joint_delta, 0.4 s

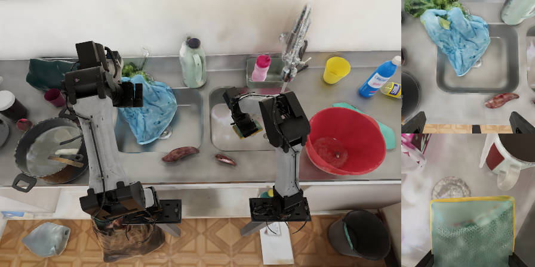R joints 21 119 70 -40 20 87, 355 -154 117, 15 -31 -94, -91 -41 -1, 65. L joints 13 77 99 -83 6 11, 280 278 457, 50 1 -87, 0 -100 -1, 95. Camera -152 44 1037, 47 1 -89, -2 -100 -2

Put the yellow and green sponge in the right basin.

R535600513505472681493
